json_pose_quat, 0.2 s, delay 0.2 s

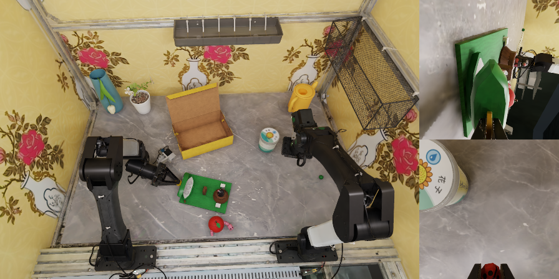R 329 -300 124, 35 -5 -94, -21 -98 -2, 16. L 262 143 44, -27 -90 -34, -10 -33 94, 4. Camera -122 11 919, 55 0 -84, -3 -100 -2
{"right": {"position": [0.329, -0.300, 0.124], "rotation": [0.007, 0.978, -0.106, 0.177], "gripper": 0.016}, "left": {"position": [0.262, 0.143, 0.044], "rotation": [0.568, 0.810, -0.119, -0.085], "gripper": 0.004}}

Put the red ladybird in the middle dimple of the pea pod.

{"right": {"position": [0.315, -0.237, 0.131], "rotation": [-0.032, 0.977, 0.025, 0.208], "gripper": 0.011}, "left": {"rotation": [0.568, 0.810, -0.119, -0.086], "gripper": 0.000}}
